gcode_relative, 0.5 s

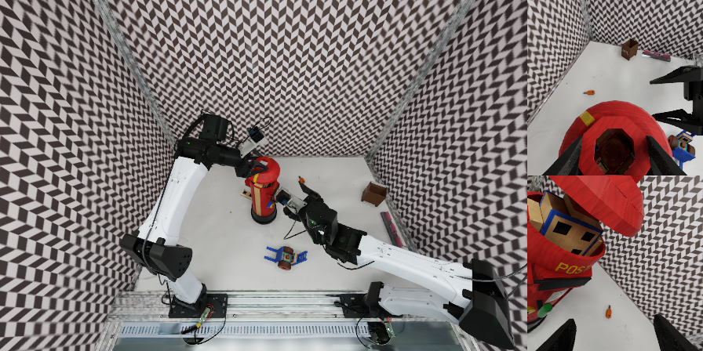R 313 -37 268, 94 28 -21, 35 -62 71, 71. L 366 77 359, 24 -82 -52, -96 -29 2, 55. Camera -44 66 797, 63 1 -78, 0 -100 -1

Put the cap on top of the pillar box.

T1 G91 G1 X-0.5 Y-0.2 Z1.1 A0.2 B-0.1 C0.0 S72.0
T2 G91 G1 X0.2 Y0.1 Z-14.5 A0.0 B0.0 C0.0 S13.8
